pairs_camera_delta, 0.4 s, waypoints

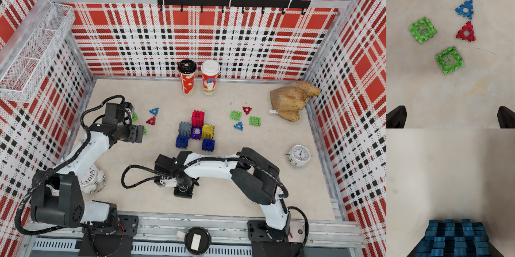R -31 247 947, 1 55 84, 14 -83 54, 50. L -255 13 970, 8 -1 100, 99 13 -8, 92. Camera 942, 0 -55 -84

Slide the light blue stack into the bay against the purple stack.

R: position x=+3 y=-10 z=+5 rotation rx=+2.9 ry=+0.5 rz=-0.3 grip=+15 | L: position x=-1 y=+1 z=+0 rotation rx=+0.0 ry=+0.3 rz=-0.1
